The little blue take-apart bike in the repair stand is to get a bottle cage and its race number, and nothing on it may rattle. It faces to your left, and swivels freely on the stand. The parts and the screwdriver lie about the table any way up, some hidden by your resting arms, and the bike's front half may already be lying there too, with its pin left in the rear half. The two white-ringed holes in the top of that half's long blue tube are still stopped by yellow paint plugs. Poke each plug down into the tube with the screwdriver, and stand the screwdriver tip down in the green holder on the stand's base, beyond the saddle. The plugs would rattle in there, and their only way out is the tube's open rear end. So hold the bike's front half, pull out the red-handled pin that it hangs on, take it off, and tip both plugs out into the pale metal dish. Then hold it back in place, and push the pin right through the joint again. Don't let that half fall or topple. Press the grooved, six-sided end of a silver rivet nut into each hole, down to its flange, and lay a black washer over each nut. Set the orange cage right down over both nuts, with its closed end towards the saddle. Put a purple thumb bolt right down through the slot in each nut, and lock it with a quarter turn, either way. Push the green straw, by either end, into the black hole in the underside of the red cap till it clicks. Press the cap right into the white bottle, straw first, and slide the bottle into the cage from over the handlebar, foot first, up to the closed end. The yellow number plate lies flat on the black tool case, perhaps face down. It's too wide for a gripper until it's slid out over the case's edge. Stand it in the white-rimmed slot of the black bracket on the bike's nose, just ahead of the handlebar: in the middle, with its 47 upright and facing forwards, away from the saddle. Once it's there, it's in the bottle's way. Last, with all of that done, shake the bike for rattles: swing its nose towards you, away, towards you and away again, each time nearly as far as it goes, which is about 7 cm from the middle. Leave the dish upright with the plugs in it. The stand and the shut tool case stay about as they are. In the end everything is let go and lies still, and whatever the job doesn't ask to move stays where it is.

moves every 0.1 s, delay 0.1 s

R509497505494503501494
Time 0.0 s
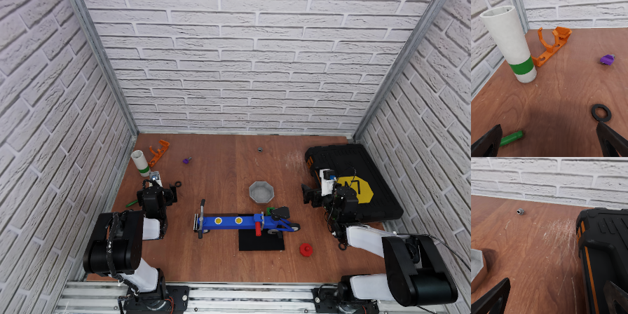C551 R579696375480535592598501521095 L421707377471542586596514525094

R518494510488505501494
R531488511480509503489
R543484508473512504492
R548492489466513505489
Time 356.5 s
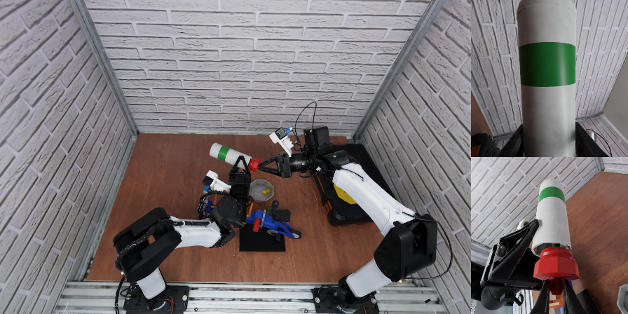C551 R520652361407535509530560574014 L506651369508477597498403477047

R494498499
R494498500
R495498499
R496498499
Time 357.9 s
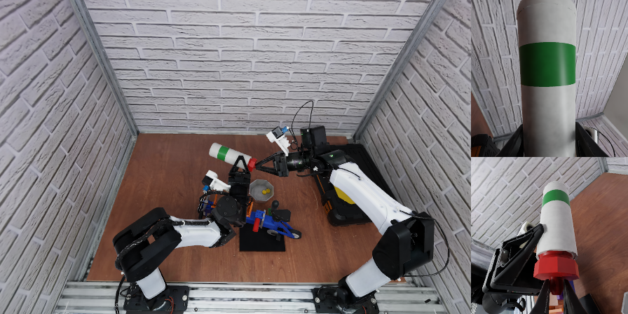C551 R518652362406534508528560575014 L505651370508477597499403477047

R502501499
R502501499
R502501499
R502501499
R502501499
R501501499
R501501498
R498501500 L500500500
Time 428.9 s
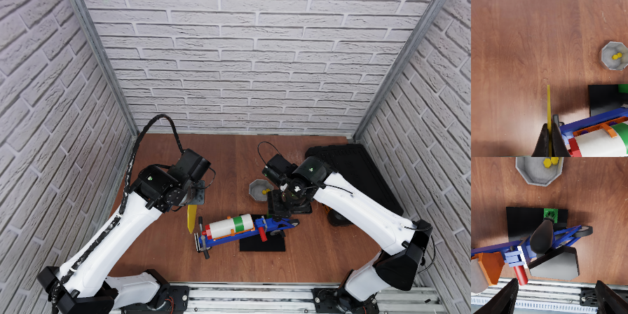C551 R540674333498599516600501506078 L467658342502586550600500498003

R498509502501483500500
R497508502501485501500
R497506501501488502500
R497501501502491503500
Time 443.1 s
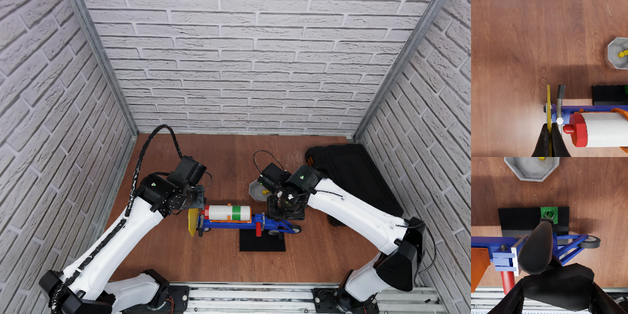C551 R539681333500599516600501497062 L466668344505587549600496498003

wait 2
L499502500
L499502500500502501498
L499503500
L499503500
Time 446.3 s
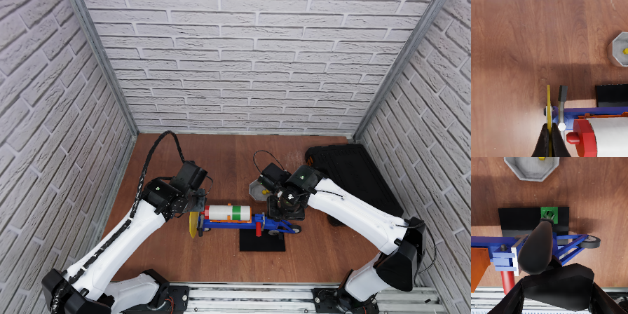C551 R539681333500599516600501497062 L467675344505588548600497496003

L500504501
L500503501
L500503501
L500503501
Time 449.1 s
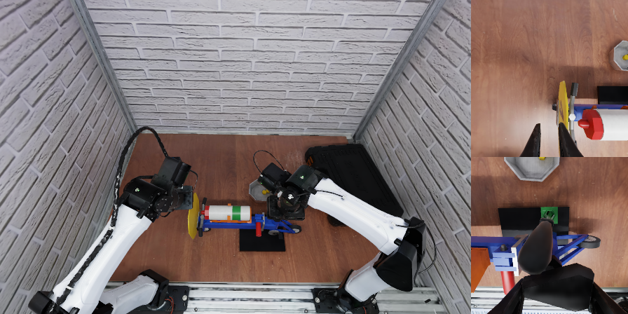C551 R539681333500599516600501497062 L456666342504587550600495501017

L484492495499507502500
L482490497500505501500
L486489497501505501500
L490489497502506500500
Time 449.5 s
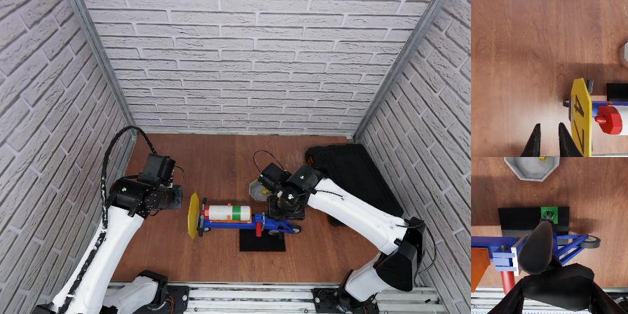C551 R539681333500599516600501497062 L450665341503588547600497501017

L493490497502506500500
L493491498502505500500
L495491498502505500500
L495490499502504500500
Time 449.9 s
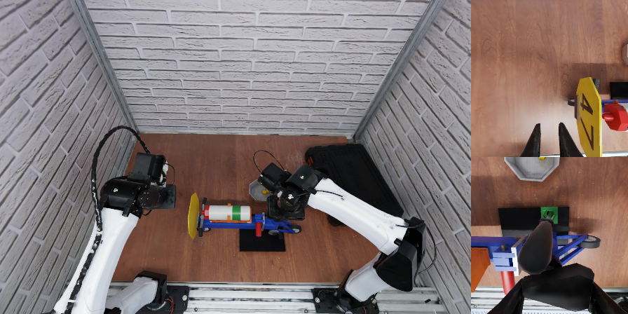C551 R539681333500599516600501497062 L446664341504588547600496499017

L495490499502504500500
L497490499502504500500
L499492499502504500500
L502493499502504500500
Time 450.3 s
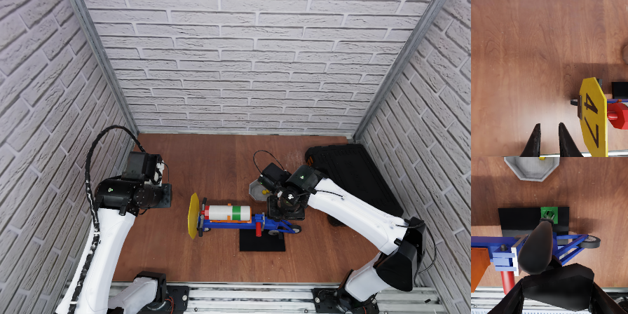C551 R539681333500599516600501497062 L444663341504588547600496498017

L502494499502503500500
L502494499502502500500
L502494499
L501494499
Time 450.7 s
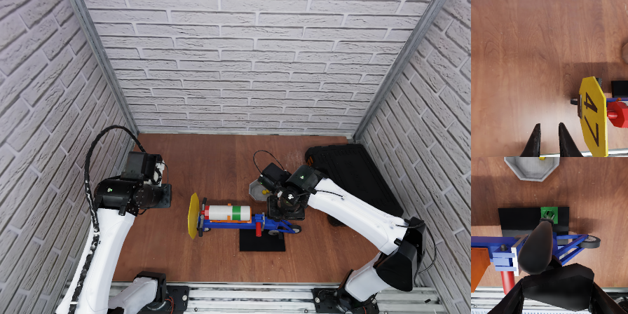C551 R539681333500599516600501497062 L444663341505588548600496497017

L501495499
L501498500
hold
hold
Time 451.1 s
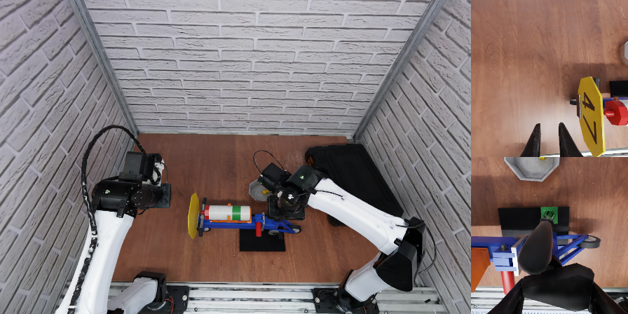C551 R539681333500599516600501497062 L445661341505587549600496496017

hold
R500501500500498500490
R501501501500495500490
R501501501500489500490
R502501501500484499490
R501501501500480499490
R501501501500478499490
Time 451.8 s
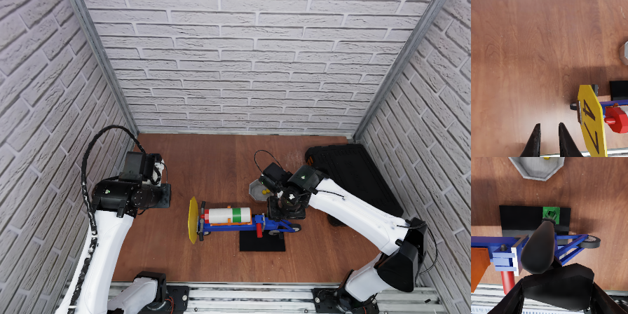C551 R539681333499599516600501505062 L445661341505587549600496496017

R501501500500481499490
R501501500500484500490
R501501500500489500490
R501501500500493500490
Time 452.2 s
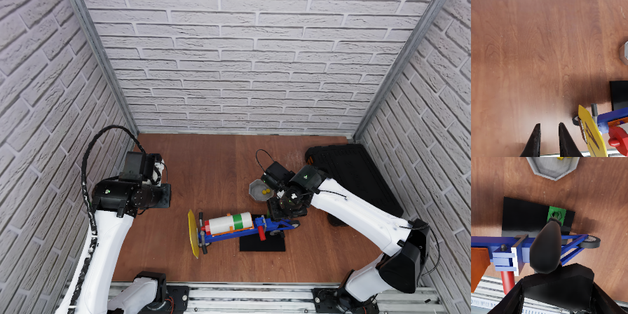C551 R539681333496599516598501521062 L445661341505587549600496496017

R500501499500495499490
R501501499500497499490
hold
hold
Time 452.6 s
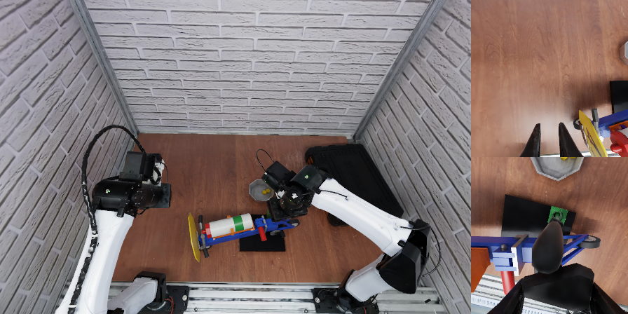C551 R539681333495599516597501523062 L445662341505587549600496496017

hold
hold
hold
hold
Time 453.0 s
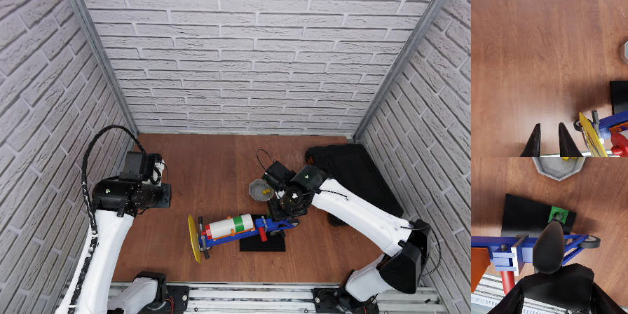C551 R540681333495599515597501525062 L445662341505587549600496496017

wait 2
R501501500500499500490
hold
R501501500500498500490
hold
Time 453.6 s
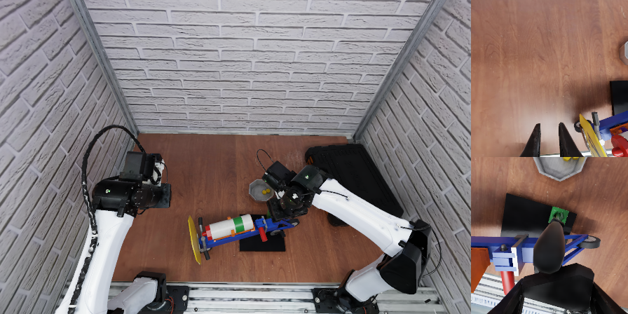C551 R540681333495599516596501527062 L445662341505587549600496496017

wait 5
R500501499499501500490
R500501499499503500490
R499501498499508500490
R499500498499512500490
R499500498499518500490
R499500499499523500490
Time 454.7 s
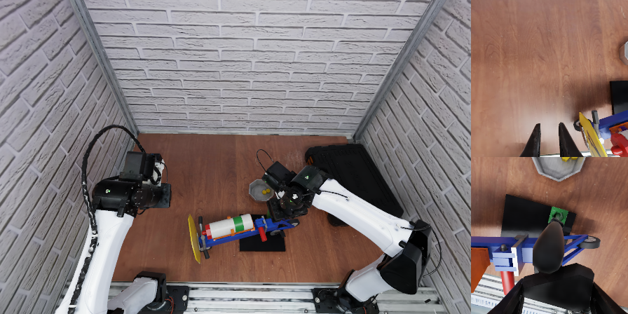C551 R539681333496599517598501522062 L445662341505587549600496496017

R499500498499527500490
R499500498499529500490
R499500498499530500490
R499500498499529500490
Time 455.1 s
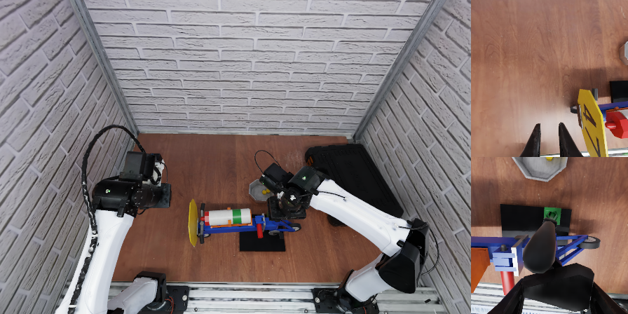C551 R539681333499599517600501500062 L445662341505587549600496496017

R498500498499527500490
R498500499499525500490
R499500499499520500490
R499500499499516500490
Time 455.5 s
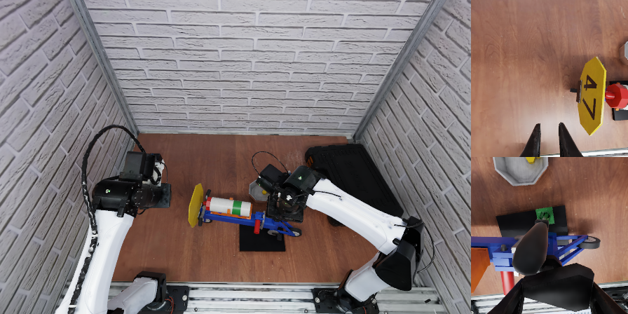C551 R539681332503599517598501480062 L445662341505587549600496496017

R499500499499511500490
R499500500499509500490
R499500500499507500490
R499500500499506500490
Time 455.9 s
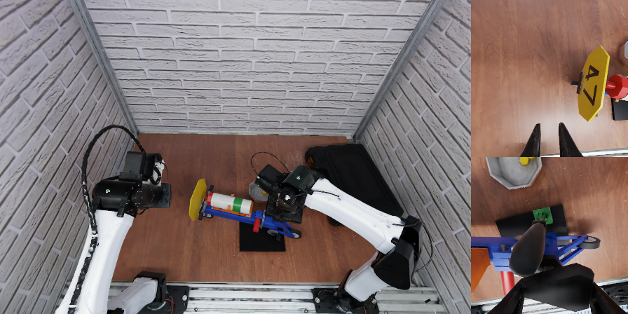C551 R539681332503599517597501475062 L445662341505587549600496496017

R499500500499506500490
R499500500499506500490
R499500500499506500490
R499500500499506500490
R499500500499506500490
R499500500499507500490
R499500500499506500490
R499500500499506500490
R499500500499506500490
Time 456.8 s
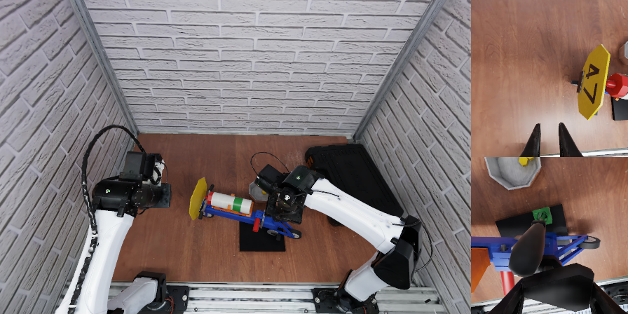C551 R539681332504599517597501474062 L445662341505587549600496496017

R499500500499506500490
R499500500499506500490
R499500500499506500490
R499500500499506500490
R499500500499507500490
R499500500499507500490
R499500500499508500490
R499500500499507500490
R499500500499507500490
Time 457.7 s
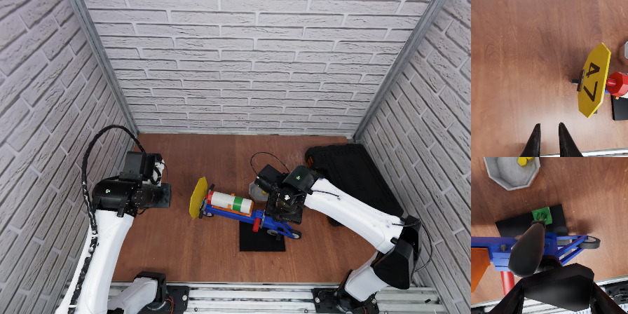C551 R539681332504599517596501473062 L445662341505587549600496496017

R499500500499506500490
R499500500499506500490
R499500500499506500490
R499500500499506500490
R499500500499504500490
R499500500499502500490
R500501501499497500490
R500500501499493500490
R500501501499486500490
R500501501499481500490
